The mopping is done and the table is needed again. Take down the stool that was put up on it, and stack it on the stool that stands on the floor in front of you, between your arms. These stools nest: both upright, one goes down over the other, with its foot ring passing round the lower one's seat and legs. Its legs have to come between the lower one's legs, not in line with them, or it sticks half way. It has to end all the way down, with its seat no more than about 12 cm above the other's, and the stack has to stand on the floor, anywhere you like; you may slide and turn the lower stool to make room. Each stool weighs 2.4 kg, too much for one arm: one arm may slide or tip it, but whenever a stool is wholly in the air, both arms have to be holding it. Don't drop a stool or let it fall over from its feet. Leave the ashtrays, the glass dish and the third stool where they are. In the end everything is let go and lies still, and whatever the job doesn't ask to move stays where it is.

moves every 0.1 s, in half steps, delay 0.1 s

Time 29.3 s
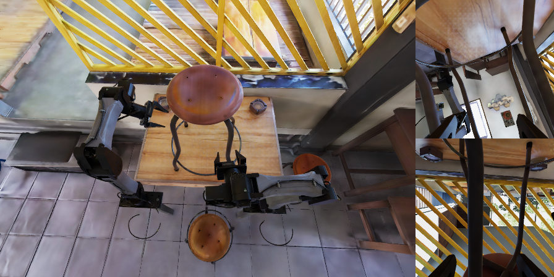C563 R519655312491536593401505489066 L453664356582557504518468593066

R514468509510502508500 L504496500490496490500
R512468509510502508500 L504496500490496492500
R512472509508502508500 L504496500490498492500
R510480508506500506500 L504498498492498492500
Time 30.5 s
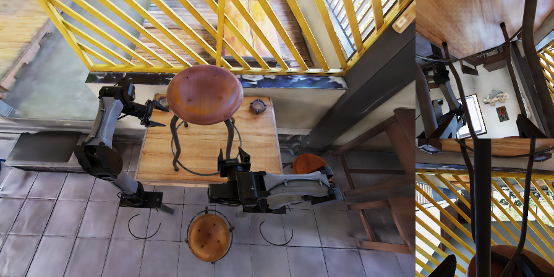C563 R521651313491531595401503489066 L454663356584554503515471595066

R496506498
R498506500
R498506500
R498506498
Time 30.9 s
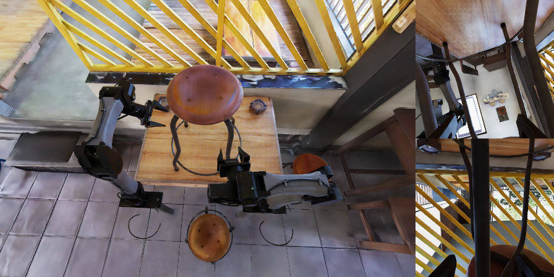C563 R521651313490531595401502489066 L454664356584554503515472595066

R500506500
R500504500
hold
hold
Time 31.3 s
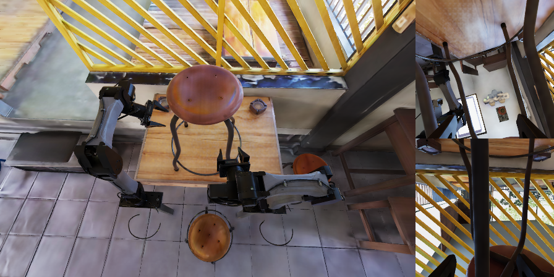C563 R521651313491531595401502489066 L454664356584554503515472595066

hold
R500500504500502498500 L503488526496496492500
R502498508500504498500 L508476552491492484500
R503498512500506498500 L513462575485488477500
R503494514500506498500 L518454587483488471500
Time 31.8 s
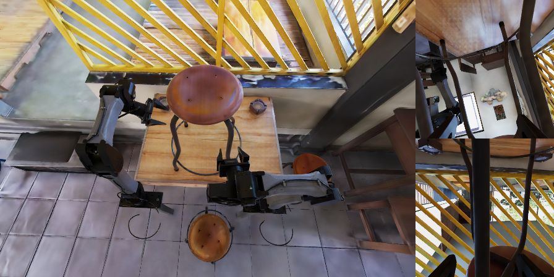C563 R521651314492531595401503490066 L454663360586551503512474596066

R501494514 L518454579481488471500
R497492516498506500500 L525452573479490469500
R495492518496506502500 L533448569474492467500
R495492518496506502500 L535452562475496469500
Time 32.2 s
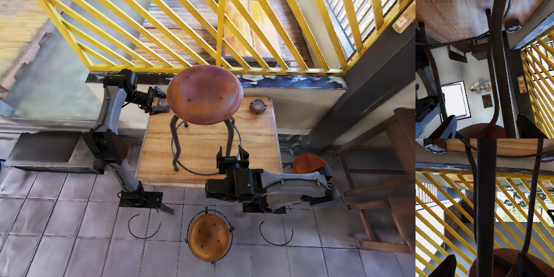C563 R522652317497531595400506495066 L457656374592539505502482598066

R493490520496506504500 L554462544475502475500
R493490520494506504500 L569472521477506481500
R491490518494504504500 L572478507481510485500
R491490514494502504500 L566480505492508490500
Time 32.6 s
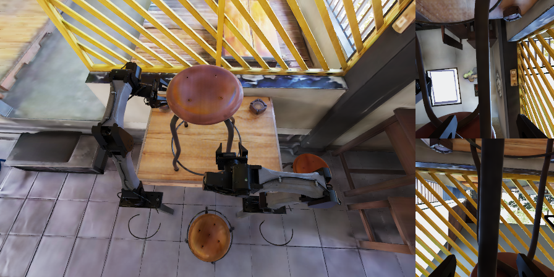C563 R522652320502532595400508499066 L465652378595531499502496600066

R493490512494500506500 L553486512500506492500
R492488510494500506500 L545494514504504496500
R492488508496500506500 L539496510506504496500
R492488506496500508500 L530494509506504498500
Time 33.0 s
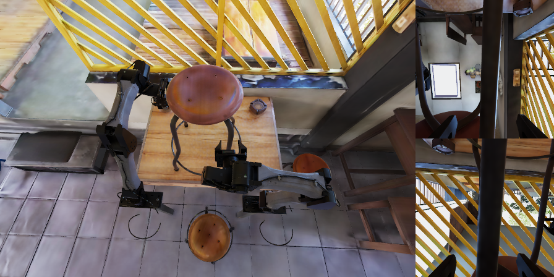C563 R522652322504533594400509501066 L471652378595530497504499600066

R494488506496500508489 L526490509508504498489
R494488506496500508489 L526488509510502498489
R494486508496500508494 L529488511512502497494
R494486508496500508500 L531488511514502499500
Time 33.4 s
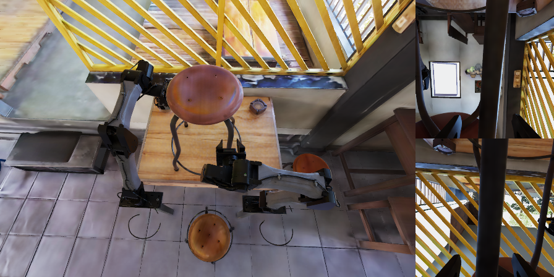C563 R522652323504533594400510501056 L475652379596529495505502600056

R494486506496500508500 L526488507514502499500
R494486502496500508460 L520486505514502499460
R494486500496498508460 L512488505514502499460
R494488500496498508464 L508486506514500501464
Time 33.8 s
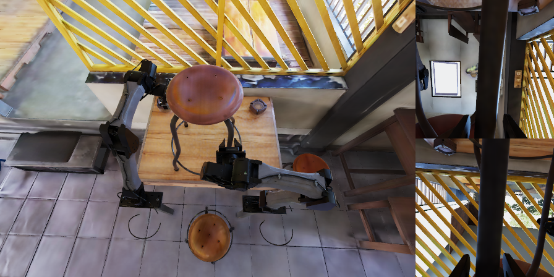C563 R522652324505534594400509502029 L477653379596529494506502600030

R494488500496498506479 L508486506514500501479
R496488500498498504479 L508486506512500499479
R496490498498496500480 L506486504510500500479
R496490498 L506486502508500500490
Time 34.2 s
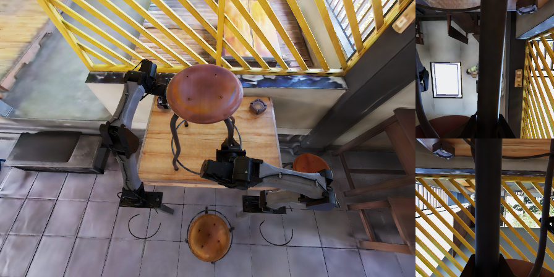C563 R521652324505536593400504503020 L477653379596529495506500600022

R498490498 L506486500508500500490
R498492498 L506488500506500500490
R498492498 L506488500
R498492496502496496490 L504488498
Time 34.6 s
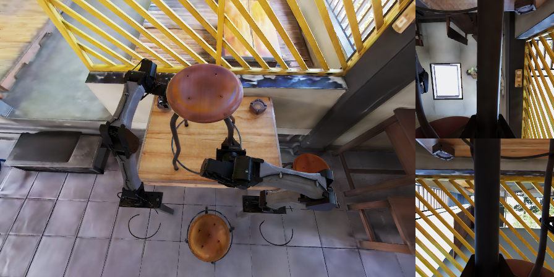C563 R521652325505537593400504504020 L477652380595530495505498600021

R498492496502496496490 L504488498
R498492496502496496490 L504488498
R498492498 L504488498
R498494498502498496490 L504488498
R498494498502498496490 L504488498
R498494498502498496490 L504488498
R500494498504498496490 L504488498
R500496498504498496490 L504488496
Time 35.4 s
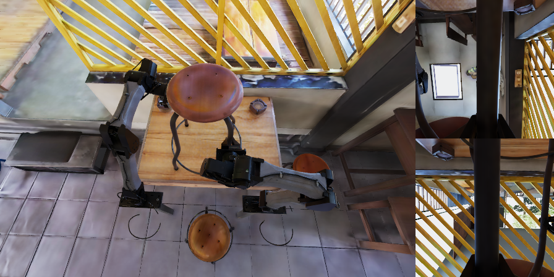C563 R521651325504537593400504503020 L477652380595530496505498600021

R500496498504498496490 L502488496
R500496498504498496490 L502488496
R500496498504498496490 L502490498
L502490498
R502496502 L502490498
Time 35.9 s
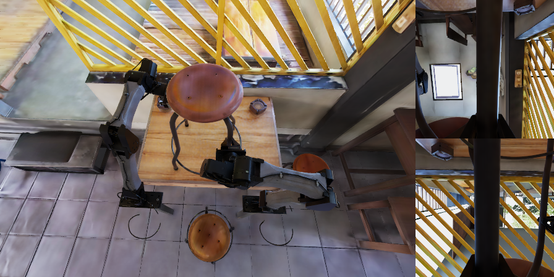C563 R521651324504537593400504503020 L477652380595530496505498600021

R502496502 L502490498
R502496502 L502490498
R508468498512500499490 L503456486507506488490
R514438495522500505490 L505424474513510475490
R522408489533498511490 L508386450519518467490
R531384487541500516490 L507350430524522457490
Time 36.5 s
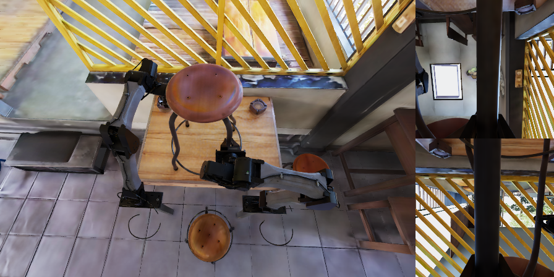C563 R520650323501536593400505499021 L478652380595530495506498600021

R536394494537506518490 L503354432524522459490
R536410504531510521490 L497364440524520459490
R534414492529504525490 L489360426528518459490
R534428494527506527490 L489372428526518461490
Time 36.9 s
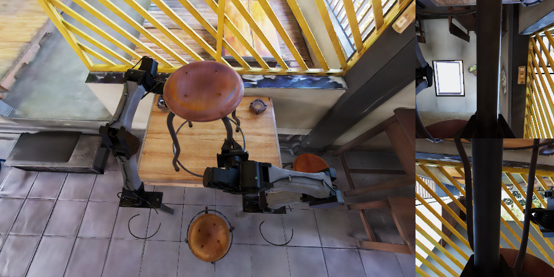C563 R520643319494529595401508492021 L480647377596527493507498600021

R533416476527496529490 L484360409526520459490
R536426490523502529490 L486366423528520461490
R536434498519506529490 L487380433526520461490
R534444488515498527490 L482382419526522459490
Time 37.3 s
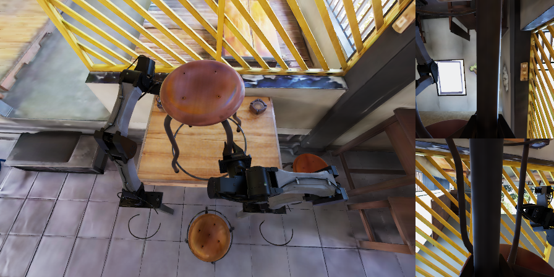C563 R519638314485524596402508482021 L479641371596526494508496600021

R529444471511486528490 L479378401528524457490
R531446475511490528490 L480378405528524457490
R536452496509502528490 L482382419528522457490
R538456496509500530490 L474392413524520459490
